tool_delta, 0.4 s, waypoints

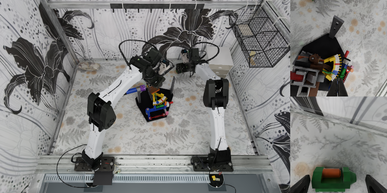R 263 860 761, -17 78 61, 96 0 28, 88. L 75 695 493, 46 87 16, 67 -22 -71, 0. Camera 903, -1 86 52, 100 1 0

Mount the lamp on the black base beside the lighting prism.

R489499517501498500501 L501500500500500500500
